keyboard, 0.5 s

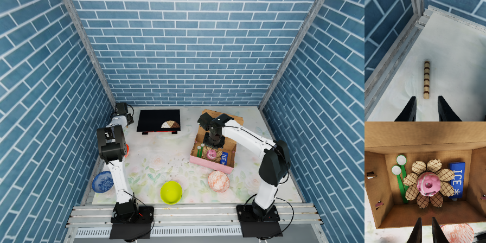R 174 739 440, 8 99 15, 95 -2 -32, 14. L -388 820 683, -32 76 56, 87 0 50, 29. Camera 889, 1 77 64, 100 -1 0

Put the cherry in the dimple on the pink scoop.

R> d57 r2 s17 i1 z6
